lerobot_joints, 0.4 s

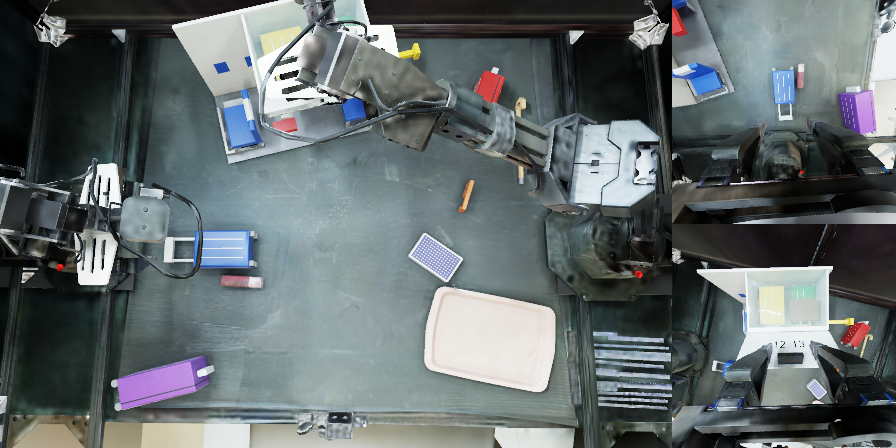R joints -11 32 -59 -26 102 56, 184 27 308, 47 12 -87, 25 -97 0, 56. L joints -10 -42 40 4 75 -12, -17 279 205, 1 -30 -95, -100 -1 0, 62. Camera -112 0 867, 17 1 -99, 1 -100 -1
{"right_j1.pos": -11.4, "right_j2.pos": 31.6, "right_j3.pos": -59.3, "right_j4.pos": -26.4, "right_j5.pos": 102.0, "right_j6.pos": 55.8, "right_grip.pos": 88, "left_j1.pos": -10.0, "left_j2.pos": -42.4, "left_j3.pos": 40.4, "left_j4.pos": 3.7, "left_j5.pos": 75.2, "left_j6.pos": -11.6, "left_grip.pos": 99}

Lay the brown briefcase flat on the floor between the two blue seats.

{"right_j1.pos": -9.7, "right_j2.pos": 30.7, "right_j3.pos": -60.5, "right_j4.pos": -27.2, "right_j5.pos": 103.4, "right_j6.pos": 56.2, "right_grip.pos": 89, "left_j1.pos": -10.0, "left_j2.pos": -42.4, "left_j3.pos": 40.4, "left_j4.pos": 3.7, "left_j5.pos": 75.2, "left_j6.pos": -11.6, "left_grip.pos": 99}
